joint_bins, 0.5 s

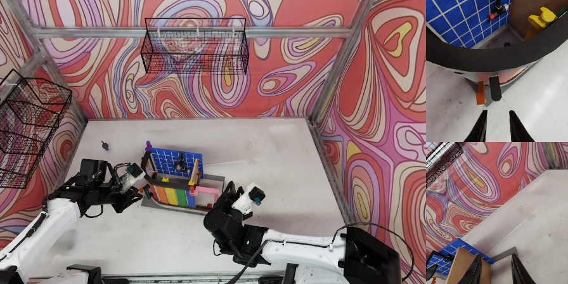R joints 67 69 29 10 73 65, 251 -133 197, 98 -16 -14, -21 -78 -60, 31. L joints -7 66 43 -37 25 36, 265 196 130, 40 -48 -78, -76 -65 1, 23. Camera -120 -59 872, 64 -1 -77, -1 -100 0

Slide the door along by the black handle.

90 122 157 61 82 91 108 129 128 128 129 129 129 68
